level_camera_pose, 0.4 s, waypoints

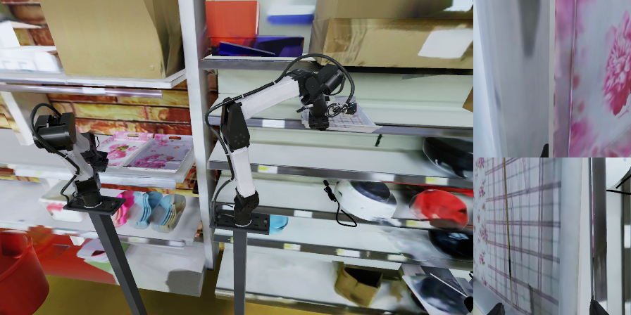R 321 312 806, 47 68 56, -14 68 -72, 58. L -670 629 991, -13 73 67, 11 -66 74, 3. Camera 855, 0 50 86, 100 0 0
R580578451547568556486568428058 L332657498487573567511434574003

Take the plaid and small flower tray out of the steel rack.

R583586447548576544476560424059 L332658497487574565510435576000
